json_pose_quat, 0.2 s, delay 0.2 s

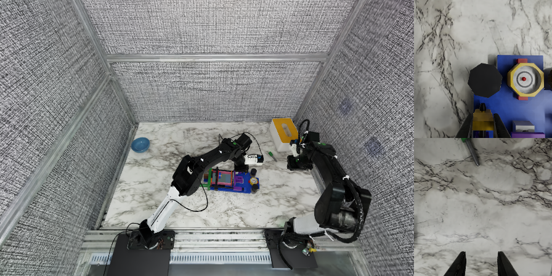R 301 -373 132, 26 0 -97, 0 -100 0, 32. L 324 -155 68, -5 -48 -87, -100 9 0, 19. Camera -138 52 897, 64 0 -77, 0 -100 -1
{"right": {"position": [0.301, -0.373, 0.132], "rotation": [0.001, -0.991, 0.001, -0.131], "gripper": 0.032}, "left": {"position": [0.324, -0.155, 0.068], "rotation": [0.187, 0.652, -0.715, 0.168], "gripper": 0.019}}

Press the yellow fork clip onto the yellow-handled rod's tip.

{"left": {"position": [0.325, -0.155, 0.066], "rotation": [0.187, 0.652, -0.715, 0.167]}}
